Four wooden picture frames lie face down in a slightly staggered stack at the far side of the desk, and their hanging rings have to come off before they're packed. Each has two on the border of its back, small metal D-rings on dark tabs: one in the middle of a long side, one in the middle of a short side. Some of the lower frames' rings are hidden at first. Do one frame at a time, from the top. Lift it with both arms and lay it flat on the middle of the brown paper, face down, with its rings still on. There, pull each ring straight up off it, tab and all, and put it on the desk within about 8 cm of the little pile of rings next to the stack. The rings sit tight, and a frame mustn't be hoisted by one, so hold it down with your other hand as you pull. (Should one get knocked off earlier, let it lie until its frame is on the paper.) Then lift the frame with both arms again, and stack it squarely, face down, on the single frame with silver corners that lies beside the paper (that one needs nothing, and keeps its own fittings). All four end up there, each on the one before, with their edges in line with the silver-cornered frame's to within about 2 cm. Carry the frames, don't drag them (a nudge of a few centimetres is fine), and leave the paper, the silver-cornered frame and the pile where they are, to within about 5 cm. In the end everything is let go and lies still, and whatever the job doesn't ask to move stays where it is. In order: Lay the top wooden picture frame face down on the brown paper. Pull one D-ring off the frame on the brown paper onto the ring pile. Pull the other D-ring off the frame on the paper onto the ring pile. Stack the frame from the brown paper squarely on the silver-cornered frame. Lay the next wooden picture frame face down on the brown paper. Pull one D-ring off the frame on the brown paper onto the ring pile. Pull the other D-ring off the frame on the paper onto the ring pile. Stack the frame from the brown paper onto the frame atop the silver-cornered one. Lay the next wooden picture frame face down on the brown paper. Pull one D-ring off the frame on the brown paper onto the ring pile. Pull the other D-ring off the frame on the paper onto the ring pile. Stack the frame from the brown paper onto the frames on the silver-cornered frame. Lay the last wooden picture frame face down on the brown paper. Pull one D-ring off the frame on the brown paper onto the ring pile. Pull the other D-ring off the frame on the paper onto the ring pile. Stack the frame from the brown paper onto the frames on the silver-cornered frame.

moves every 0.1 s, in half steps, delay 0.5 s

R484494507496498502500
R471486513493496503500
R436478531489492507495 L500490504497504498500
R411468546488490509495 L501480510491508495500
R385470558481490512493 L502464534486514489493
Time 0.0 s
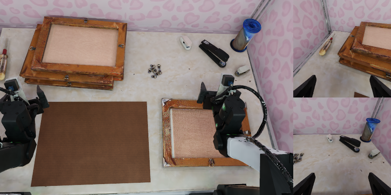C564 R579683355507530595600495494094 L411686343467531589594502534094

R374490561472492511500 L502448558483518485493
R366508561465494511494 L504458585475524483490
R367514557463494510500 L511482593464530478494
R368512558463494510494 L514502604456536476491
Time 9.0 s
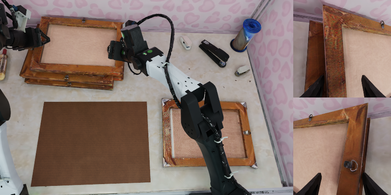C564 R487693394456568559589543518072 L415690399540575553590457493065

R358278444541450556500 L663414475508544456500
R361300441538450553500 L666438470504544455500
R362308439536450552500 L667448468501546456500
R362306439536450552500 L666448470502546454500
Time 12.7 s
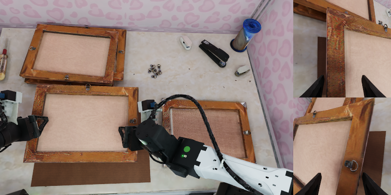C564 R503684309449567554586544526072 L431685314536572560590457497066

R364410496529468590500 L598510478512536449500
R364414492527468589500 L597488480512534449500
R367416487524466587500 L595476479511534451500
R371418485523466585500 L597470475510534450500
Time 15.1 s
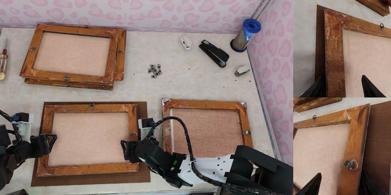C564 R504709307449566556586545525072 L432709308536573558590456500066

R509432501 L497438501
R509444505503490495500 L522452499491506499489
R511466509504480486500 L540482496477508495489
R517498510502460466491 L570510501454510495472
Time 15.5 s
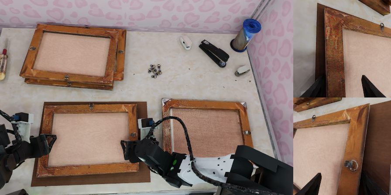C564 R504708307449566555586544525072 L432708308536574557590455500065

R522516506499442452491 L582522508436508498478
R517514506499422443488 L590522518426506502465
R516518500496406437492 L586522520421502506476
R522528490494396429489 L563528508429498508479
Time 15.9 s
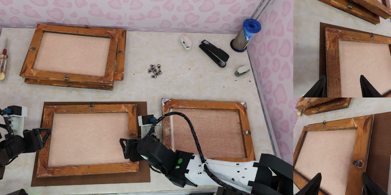C564 R503699307446565554584547528072 L431698311537572559590456497057

R528530482493392428493 L542534493435496510491
R536534475493390423492 L514540473453494509500
R543538475492392420495 L500540469469494509500
R547538470490394421500 L493538470480496509500
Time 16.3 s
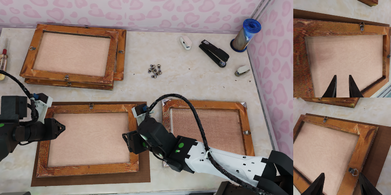C564 R503697312448574542582531548059 L447699315546584530588453498015

R550538467490396421500 L491538476486496508500
R554532465489408430500 L491540473488498509500
R554528465491420438500 L489540472488498509500
R552526469491444453500 L478546459482498517500
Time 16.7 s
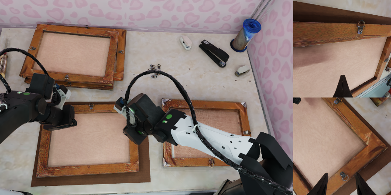C564 R502698315461590520557507582047 L456703319545589507589454508000

R548528475493462465500 L469552448478498524500
R544534482494478475500 L459556437473496528500
R535538484496486484500 L452564426469496532500
R533540485495492485500 L453564427469498532500
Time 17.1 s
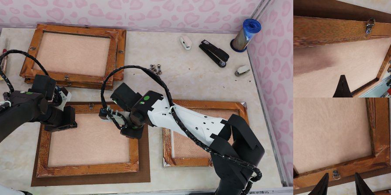C564 R502703316484599506515496599046 L455706318545589504589455510000

R532540482494494487500 L454562425470498531500
R536540480493496484500 L455562428471498532500
R541540476492496483500 L455562428471498532500
R541538476492496483500 L455562428471498532500
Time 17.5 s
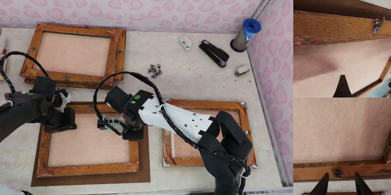C564 R504706314495600503496497600046 L455708318543590503590457511000

R541538476492496483500 L455562428470498531500
R541538476492496483500 L455562428470496531500
R541538476492496483500 L455562428471498532500
R541538476492496483500 L454562430471498532500
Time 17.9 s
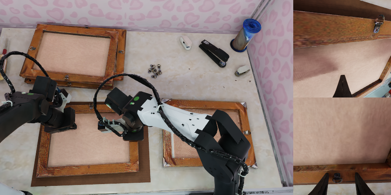C564 R505708314496600503495497600046 L455708318543590503590457511000

R541538476492496483500 L454562430471498532500
R541538476492496483500 L455562428470498531500
R541538476492496483500 L455562428470496531500
R540536477492496483489 L454562430471498532500
R540534477493496484489 L454562430471498532500
R538530481492498486484 L454562430471498532500
R537528485494500487489 L454562430470498531500
R536524487496500488484 L455562428470498531500
R533522488497500489489 L455562428471498532500
R532522489497500489478 L457562429471498532500
R533522492497502489482 L454562430471498532500
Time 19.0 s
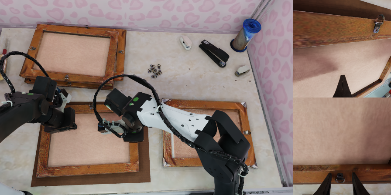C564 R505708313497600501494498600034 L455708318543590503590457511000

R535522489496502488490 L454562430471498532500
R533522488496500488490 L454562430471498532500
R534522486496500488490 L454562430470498531500
R533522488496500488490 L455562428470496531500
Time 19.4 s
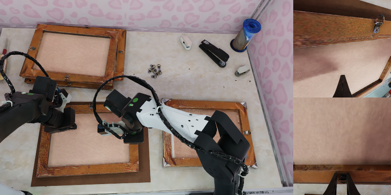C564 R505708312497600500494499600014 L455708318543590503590457511000

R533522488496500488490 L455562428471498532500
R535522489496500488490 L457562429471498532500
R535522489496502488490 L454562430471498532500
R535522489496502488490 L455562428471498532500
R535522489496500488490 L455562428470498531500
R535522489496500488490 L455562428470498531500
R535522489496500488490 L454562430470498531500
R535522489496502488490 L454562430471498532500
R535522489496502488490 L454562430471498532500
R533522488496500488490 L455562428471498532500
R521502492498500492490 L454562430471498532500
R512484500499500497490 L455562428471498532500
R500464507502502501490 L454562430470498531500
R491446515504502505490 L454562430470496531500
R489432514504500505490 L455562428470498531500
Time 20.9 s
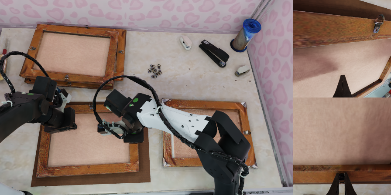C564 R505708312497600501494498600010 L455708318543590503590457511000

R489420514506500506490 L457562429471498532500
R507418511505506503490 L457562429471498532500
R535424500500510493490 L454562430471498532500
R556436527499532495490 L454562430471498532500
R568448561498550496490 L455562428470498531500
R588464598497570501490 L455562428470496531500
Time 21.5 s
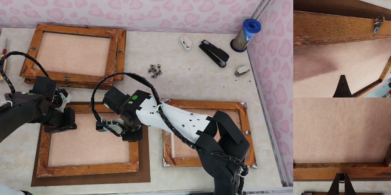C564 R502704314495600503494497600010 L455708318543590503590457511000

R594472618498580503490 L454562430471498532500
R593484625498584503490 L454562430471498532500
R588498624495586504490 L454562430471498532500
R587502621493586503490 L454562430470498531500
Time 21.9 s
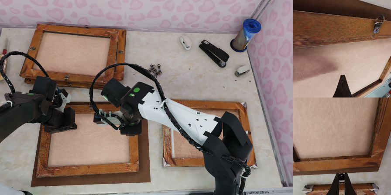C564 R503696318494600504501496600010 L455708318543590503590457511000

R586500623494586506490 L454562430470498531500
R587500621494588506490 L454562430471498532500
R589502620494592506490 L457562429471498532500
R576528605496584507490 L457562429471498532500
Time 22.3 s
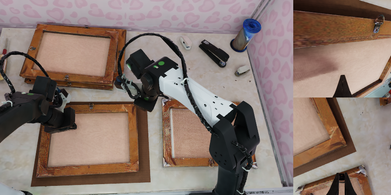C564 R516692340493599509541494591010 L455708318543590503590457511000

R567552590497574505490 L454562430471498532500
R547574545495548501490 L454562430470498531500
R531580522496526500490 L455562428470498531500
R514560504498510499490 L455562428470498531500
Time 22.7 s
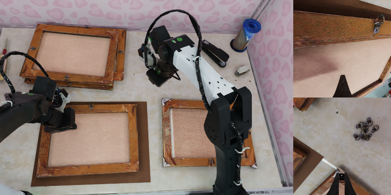C564 R529693364493599514577496564010 L455708318543590503590457511000

R507546504 L455562428471498532500
R505536508 L454562430471498532500
R505536503 L454562430471498532500
R507538500 L454562430470498531500
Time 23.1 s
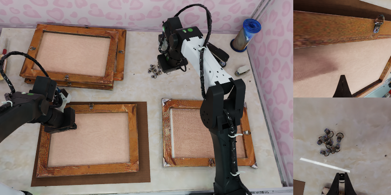C564 R539702379496599515594499534010 L455708318543590503590457511000

R509542496 L454562430471498532500
R510540495 L454562430471498532500
R511538490494502499490 L455562428471498532500
R511538486492502498514 L455562428471498532500
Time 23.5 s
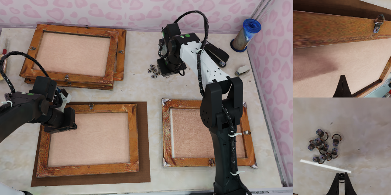C564 R539709379496599516595499532010 L455708318543590503590457511000

R511538481489502495500 L454562430470498531500
R514546473486502496516 L454562430470496531500
R513554463482502496505 L454562430471498532500
R510554464482502496500 L457562429471498532500
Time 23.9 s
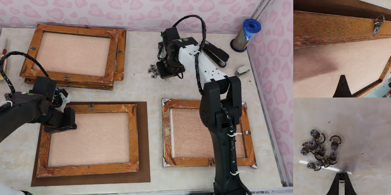C564 R539714379496599516595499532010 L455708318543590503590457511000

R510554464482502496500 L457562429471498532500
R510554464482502496500 L454562430470498531500
R509552463482500496500 L454562430470498531500
R509554463482500496500 L454562430470498531500
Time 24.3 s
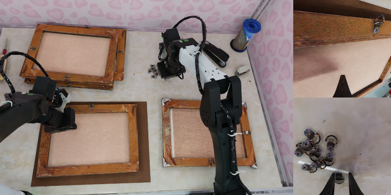C564 R541714379497599516595498531025 L455708318543590503590457511000

R509554463482500496500 L457562429471498532500
R509554463482500496500 L457562429471498532500
R509554463482500496500 L454562430471498532500
R504518482491500499500 L454562430470498531500
R500484500500500500500 L455562428470498531500
R500460500 L455562428470498531500
R500434500 L455562428471498532500
R500424496499498502500 L454562430471498532500
R502426485497496501500 L456562431471498532500
R484430450503486507500 L467548442476498523500
R464420424512476515500 L479532457483498516500
R430420392523466524493 L490518470489498507500
